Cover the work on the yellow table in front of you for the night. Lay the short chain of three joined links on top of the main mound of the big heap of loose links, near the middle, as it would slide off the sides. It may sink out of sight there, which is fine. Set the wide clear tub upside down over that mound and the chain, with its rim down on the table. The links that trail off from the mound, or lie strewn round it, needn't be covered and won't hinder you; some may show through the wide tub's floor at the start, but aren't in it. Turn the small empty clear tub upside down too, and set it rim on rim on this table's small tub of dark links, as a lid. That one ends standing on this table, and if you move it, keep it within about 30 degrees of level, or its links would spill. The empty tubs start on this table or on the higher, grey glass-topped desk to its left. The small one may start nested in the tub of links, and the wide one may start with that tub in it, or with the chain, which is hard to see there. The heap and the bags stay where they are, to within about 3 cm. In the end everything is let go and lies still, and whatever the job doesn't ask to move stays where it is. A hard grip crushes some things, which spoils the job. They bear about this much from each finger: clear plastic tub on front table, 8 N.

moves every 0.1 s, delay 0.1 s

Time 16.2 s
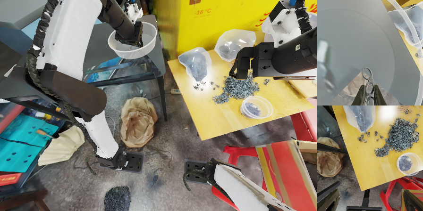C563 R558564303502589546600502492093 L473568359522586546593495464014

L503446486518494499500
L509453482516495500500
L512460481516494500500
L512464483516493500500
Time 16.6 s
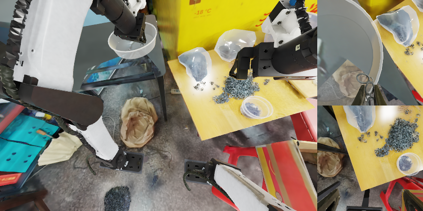C563 R558564303502589546600502492093 L481562349526585546591494460014

L512469485516493500500
L505466499518492499500
L507470504518492499500
L511473505518491498500
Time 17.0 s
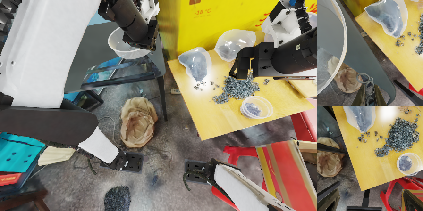C563 R558564303502589546600502492093 L489564339525587543590495456014

L517478501518492498500
L512473506518492497500
L512474510519492495500
L514477514520492494500
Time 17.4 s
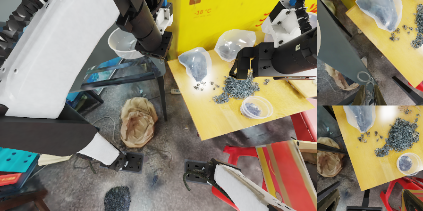C563 R558564303502589546600502492093 L498569331524589540588498453014

L519484511519492495500
L516478514519493494500
L517479518519492493500
L517483520519492492500
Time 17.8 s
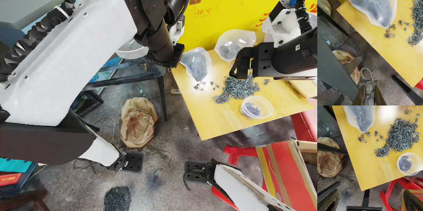C563 R558564303502589546600502492093 L506574327524589539587499450014

L521490519518492493500
L518483520518493492500
L519482522518493491500
L520488525518492491500
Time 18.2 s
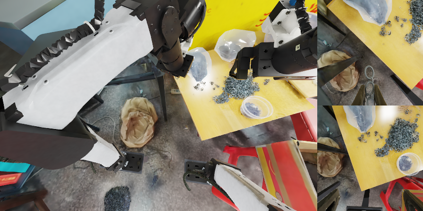C563 R558564303502589546600502492093 L513581323524589538586499448014

L524498523517493493500
L521492524516493492500
L523494526516493492500
L523499527516493492500
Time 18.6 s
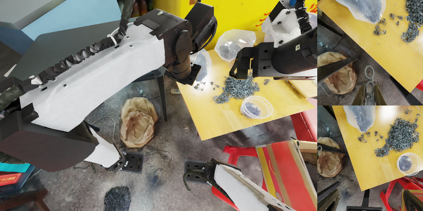C563 R558564303502589546600502492093 L519588321524589538585500447014

L526506525515493492500
L523500525515493492500
L524499526515493491500
L524499526515493491500
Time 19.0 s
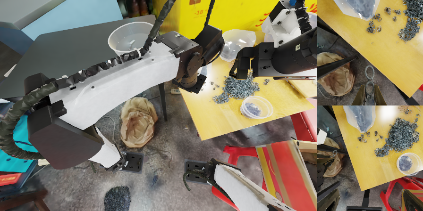C563 R558564303502589546600502492093 L525598318524590536583500445014

L527505524515494491500
L523500525514494492500
L523501523514493491500
L518489528515492490500
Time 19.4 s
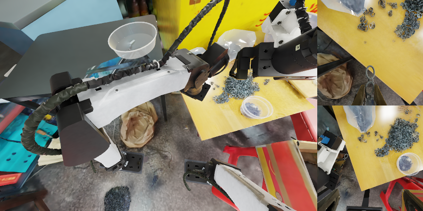C563 R558564303502589546600502492093 L530607316524591535582500443014

L513482529515492490500
L510477531515492491500
L507475532515492491500
L506475532515492492500
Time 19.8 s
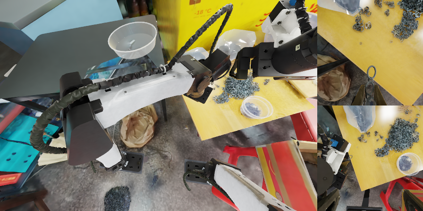C563 R558564303502589546600502492093 L532609315525590536582500443014

L505476531515492492500
L505477528513492492500
L505479523511494493500
L504482518509496494500
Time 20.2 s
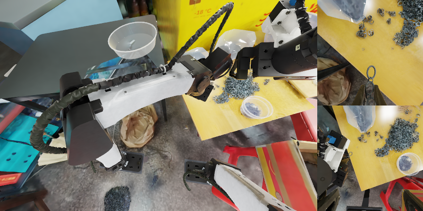C563 R558564303502589546600502492093 L533606320526586544585501447014

L503485513506497495500
L502488507504499496500
L502490502502500497500
L501493500
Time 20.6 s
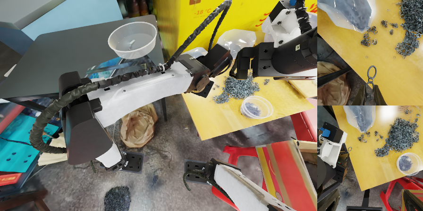C563 R558564303502589546600502492093 L534604323528583548586501449014

L500497498
hold
L500502498
L500502498
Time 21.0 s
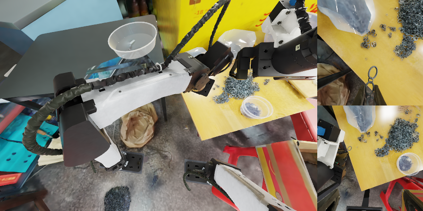C563 R558564303502589546600502492093 L534603323529582549586500449014

L500502498
L500502498
L500502498
L500502498
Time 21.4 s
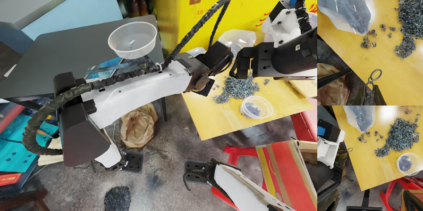C563 R558564303502589546600502492093 L534603323529582549586500449014

L500502498
L500502498
L500502499
L500502499
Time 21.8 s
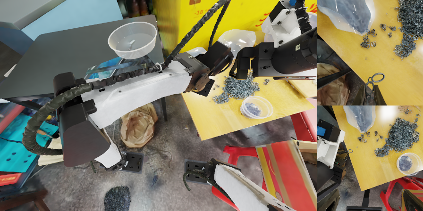C563 R558564303502589546600502492093 L534603322529583548586500448014

hold
hold
hold
R509502501500504500460
R517504503500508500460
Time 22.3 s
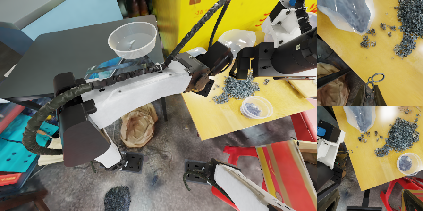C563 R559564303503589546600502491065 L534603322529583548586500448014

R530508506500515499461 L504511497
R539511509500519499482 L508522494499501501500
R537511509500519499491 L512534490498502502500
R532508509501516499500 L517542488498502501500
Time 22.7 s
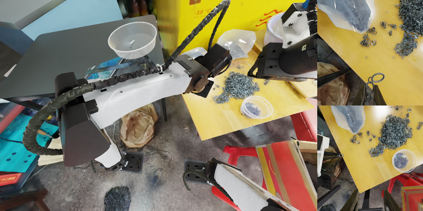C563 R569567304510589544597502474037 L535607321528584547585501447014

R523504507502512498500 L519543489498502501500
R518502505502509498500 L519545489498502501500
R514501504501507499500 L520544491
R512502504501506499500 L519539491499501499500
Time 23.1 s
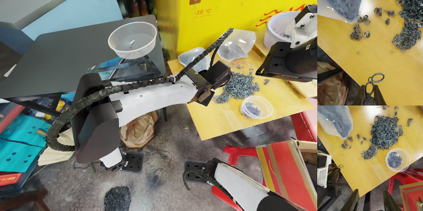C563 R573568305514589544594501467037 L538618317527585544584501445014

R509501503501504499500 L518539491
R506500503501503499500 L516535492499501499500
R504500502 L514532493
R504500501 L511526495
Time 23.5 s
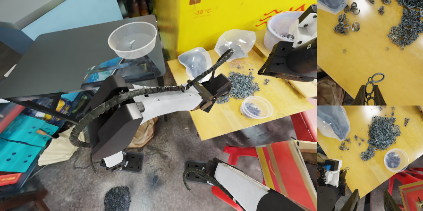C563 R574568305515589543594501465037 L543629314528586542582501443014

R504500501 L510524495
R504500502 L508522496
R503500501 L507522495
R502500501 L505521495
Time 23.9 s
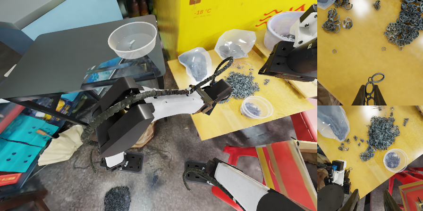C563 R575568305516589544593501464037 L544632313529586542582500443014

L504520496
L504519496
L503519496
L502519496
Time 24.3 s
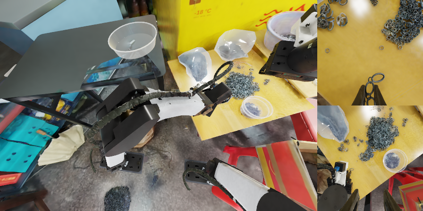C563 R575568306517588544593501463037 L546634313530586542582499443014

L502518496
L501515497
L501513498
L500512498
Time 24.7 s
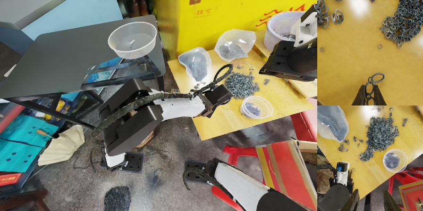C563 R575568306517588544593501463037 L546636312530586542582499443014

L499512499
L499512499
L499511499
L499507499
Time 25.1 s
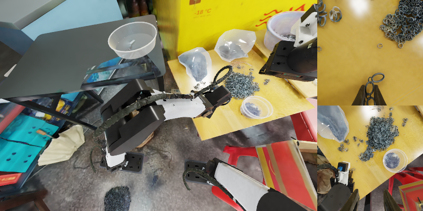C563 R575568306517588544593501463037 L546638312529586542582500443014

L500502500
hold
hold
hold
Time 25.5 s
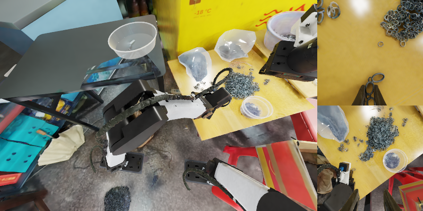C563 R575568306517588544593501463037 L546639312529586543583500444014

hold
hold
L499500500500500501516
L499500500500500501516
L499500500500500501510
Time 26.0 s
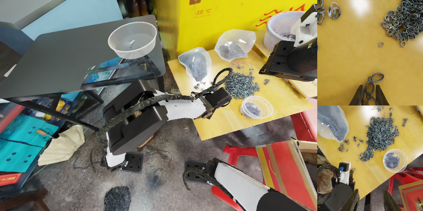C563 R575568306517588544593501463037 L546639312529586543583500444028

hold
hold
hold
L499490499
L499479499
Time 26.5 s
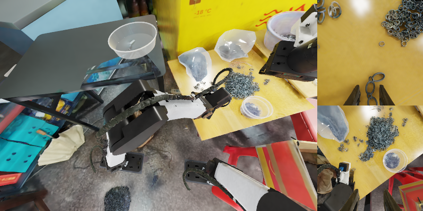C563 R575568306517588544593501463037 L546639312528586543583501444029

L497464497
L496450497500499498500
L498444498501499496500
L492439498502495494500
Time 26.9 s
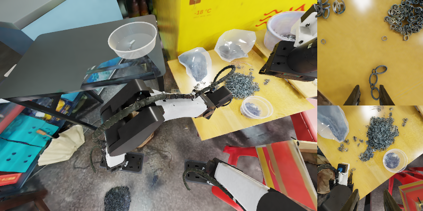C563 R575568306517588544593501463037 L543633310525588541583503444029

L483443496502492494500
L474448494502490495500
L477460495502492496500
L473465494501491497500
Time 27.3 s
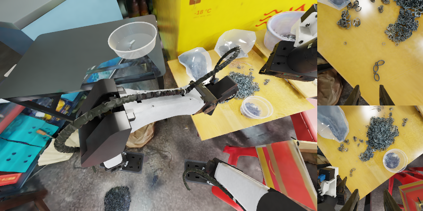C563 R575568306517588544593501463037 L538618309526585545587499451029

L469468494501489497500
L463464493500487497500
L470466496501489496500
L470464498502488495500
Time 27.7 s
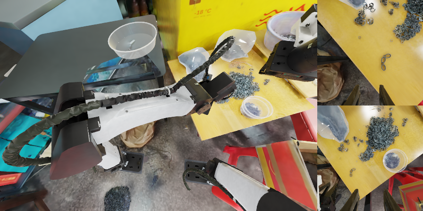C563 R575568306517588544593501463037 L531610307523585547591498459029

L466467498501487496500
L460466498501486497500
L467470500501488497500
L464469502501487497500
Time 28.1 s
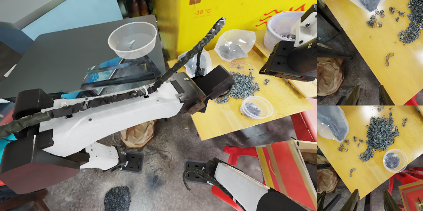C563 R575568306517588544593501463037 L524602306521584550595495469029

L462470502501486497500
L457466503501484496500
L465468503502487496500
R496509501499501501500 L465467504502487496500
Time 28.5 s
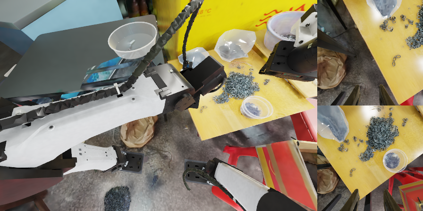C563 R575568306517588544593501463037 L514595307516583553598493481029

R492517502498502501500 L464466506501486496500
R489525502498504502495 L460462508502484495500
R491517502499503500495 L466464507503487495500
R489518503501505500500 L465465507503487495500
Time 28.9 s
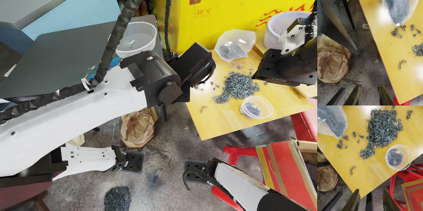C563 R572576305514591538592502462033 L504588309511583555599491494029

R487522504501506499500 L464466508502486495500
R482533504500507500500 L459464511502484495500
R487526504500507500500 L466468508502487495500
R489525505501508499500 L465469508503487495500
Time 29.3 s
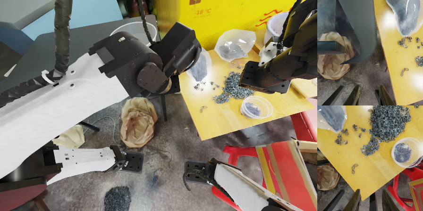C563 R567587306514593533591502458032 L494580313505583556599488509029

R488525506502509499500 L464470510502487495500
R484533506501509500500 L459468514502485495500
R488525505501508500500 L467471511502487495500
R489525506501508500500 L468473510502488495500
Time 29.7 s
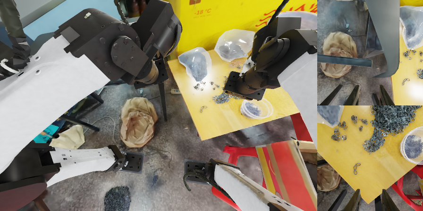C563 R562597306514594530588501453032 L485574318499582558596485522029

R488528507501509499500 L468475511501488495500
R484537506499509500500 L463474516501486495500
R488532505499508500500 L471479513501489495500
R489531506499508500500 L474484514500490496500
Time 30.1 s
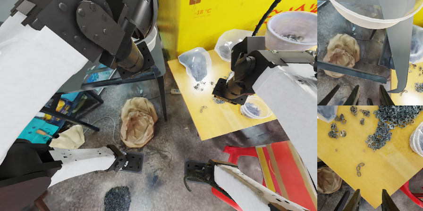C563 R556607307515595526586501448032 L475567324493580559592481536029

R488532507500508500500 L473486516499490495500
R484539506498508500500 L469483522500488495500
R487532504498507500500 L475484516500491495500
R490526505499507500500 L477485516500492495500
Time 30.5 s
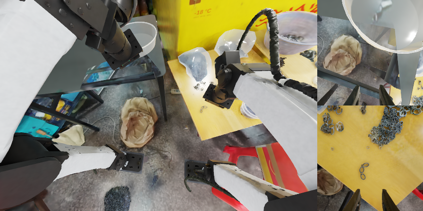C563 R551618308514597522583501444032 L465564331488581557585479548029

R492522505501507499500 L475486518500491495500
R491525504500507499500 L470485524500489495500
R493521501499505499500 L477489518500492496500
R495516500499504499500 L479491518500493496500
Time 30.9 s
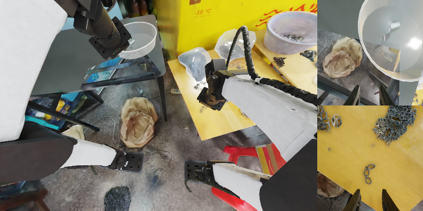C563 R548625310514597521580501439032 L457560339483581556578476558029

R497510500500503499500 L480492516500493496500
R497509499499503498500 L478491519501493496500
R498510497498502498500 L480493517501493496500
R499509496498502498500 L486494510500496496500
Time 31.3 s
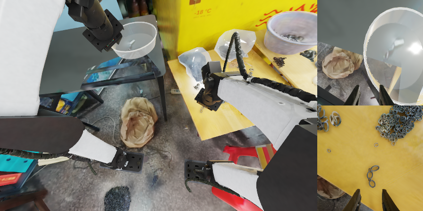C563 R547627311514597521578502437032 L450560346480582554572475564029

R500506496 L492498506501498497500
R500505496 L495502503501499497500
R501505495 L496504503
R501505495 L496503504502499497500
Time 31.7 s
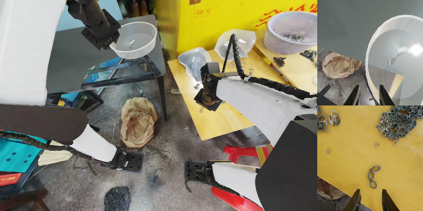C563 R547627311514597521577502437032 L448562348479583551571476567029

R501504495 L496500505503499497500
R501504495 L497497504504500497500
R501502497 L498499503504500497500
R501501498 L498500502503500498500
